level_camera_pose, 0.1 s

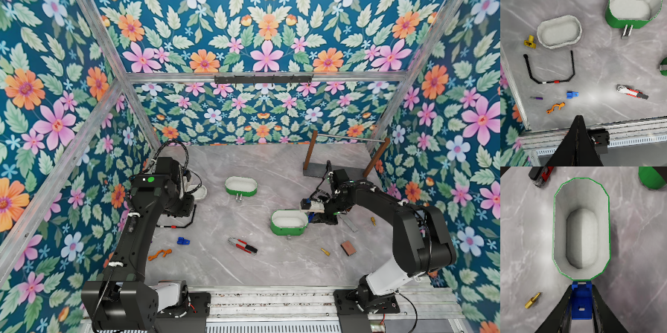R 238 813 392, -50 87 0, 1 0 100, 24. L -228 684 362, 4 97 25, 99 0 -16, 0. Camera 888, -1 78 63, 100 1 0
R559703348450587500501500600024 L443671340504597525599500484000

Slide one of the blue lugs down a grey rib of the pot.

R559705348450587500501500600000
